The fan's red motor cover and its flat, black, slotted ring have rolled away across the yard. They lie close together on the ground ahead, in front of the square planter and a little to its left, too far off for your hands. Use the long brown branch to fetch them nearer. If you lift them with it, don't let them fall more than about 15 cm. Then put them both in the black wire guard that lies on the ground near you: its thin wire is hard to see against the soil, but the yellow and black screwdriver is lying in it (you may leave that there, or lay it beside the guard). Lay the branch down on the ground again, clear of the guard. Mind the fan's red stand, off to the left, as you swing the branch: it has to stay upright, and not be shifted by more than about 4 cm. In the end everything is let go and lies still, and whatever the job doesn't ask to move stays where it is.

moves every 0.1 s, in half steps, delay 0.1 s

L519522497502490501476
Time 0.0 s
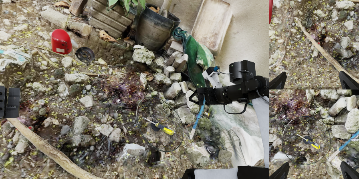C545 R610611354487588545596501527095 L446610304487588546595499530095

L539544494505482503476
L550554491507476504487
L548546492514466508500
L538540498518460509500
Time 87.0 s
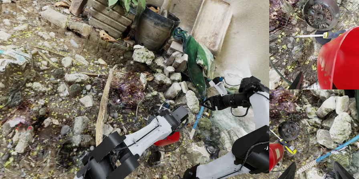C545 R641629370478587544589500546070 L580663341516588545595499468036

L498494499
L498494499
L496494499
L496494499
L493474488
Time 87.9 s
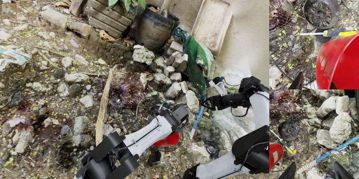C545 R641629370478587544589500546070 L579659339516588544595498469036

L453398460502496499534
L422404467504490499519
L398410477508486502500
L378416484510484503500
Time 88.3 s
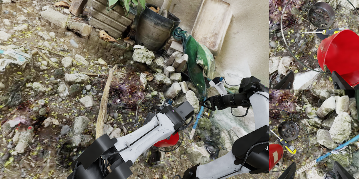C545 R641629370478587544589500546070 L572647333517587546595497470070

L372410497513480499500
L369408502515480500500
L371408501515480500500
L374414498514482502500
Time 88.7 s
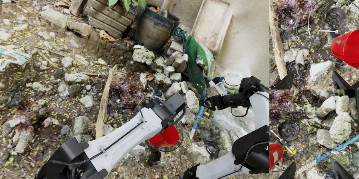C545 R641629370478587544589500546070 L553634332513584552598498480070

L372418493514484504500
L407446492509490505500
L442470491505496505500
L475490493500500506500
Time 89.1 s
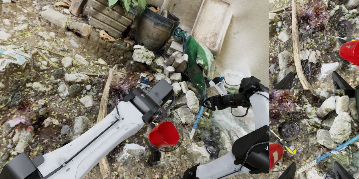C545 R641629370478587544589500546070 L539623333510580559599497488070

L483502493498502508500
L488502493498502506500
L487500494498502506500
L487500494498502506500
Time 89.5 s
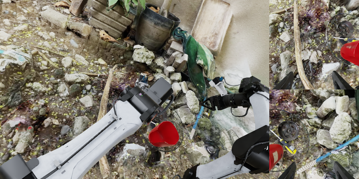C545 R641629370478587544589500546070 L539624332509581558599497487070

L487500494
L489500493
L489500493
L489500495
L489498495
L491498495
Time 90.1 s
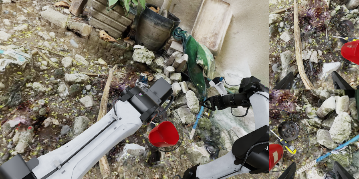C545 R641629370478587544589500546070 L538624332509581558599498487070

L491498495
L491498495
L491498495
L491498495
L491498495
L491498495
L492496498
L494496498
L496492499
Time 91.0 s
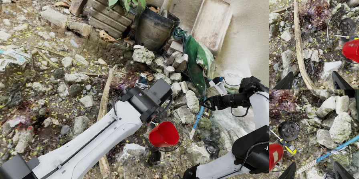C545 R641629370478587544589500546070 L538624332508582557599500486070

L496492499
L496492499
L496492499
L496492499
L496492499
L496492499
L498492499
L498492499
L498494499
L498494499
L498494499
L498494499
L498494499
L498496501
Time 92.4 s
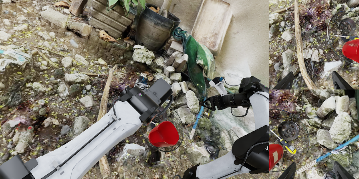C545 R641629370478587544589500546070 L538624331508582557599500486070

done
